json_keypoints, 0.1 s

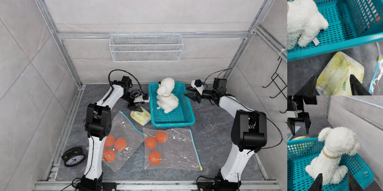R 491 -199 198, 44 85 -29, 90 -40 20, 42. L 444 77 107, -4 -66 -75, -98 16 -9, 58. Camera -116 66 889, 64 0 -77, 0 -100 0
{"right": {"points": [438.4, -301.4, 231.9, 463.3, -186.9, 191.3, 519.3, -211.7, 203.8]}, "left": {"points": [448.2, 155.5, 197.7, 405.1, 83.2, 103.6, 482.0, 70.5, 110.8]}}

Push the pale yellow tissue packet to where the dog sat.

{"right": {"points": [438.4, -301.4, 231.9, 463.2, -186.9, 191.2, 519.4, -211.7, 203.8]}, "left": {"points": [447.1, 156.5, 189.3, 400.7, 86.1, 95.5, 477.4, 73.2, 99.5]}}
